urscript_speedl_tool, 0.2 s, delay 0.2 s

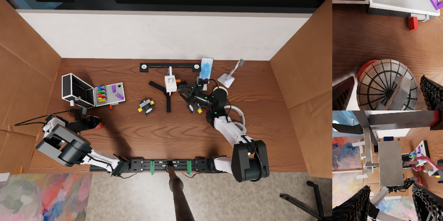R 88 636 335, -90 2 43, 1 100 -3, 54. L -414 851 225, 42 80 44, 88 -48 3, 89. Camera 902, 2 94 33, 100 -2 0

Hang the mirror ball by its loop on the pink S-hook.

speedl(in_tool([0.000, 0.000, 0.000, 0.00, 0.00, 0.00]), a=5) # right
rq_move(103) # right
speedl(in_tool([0.012, 0.004, -0.017, 0.24, 0.18, 0.32]), a=5) # left
rq_move(0) # left
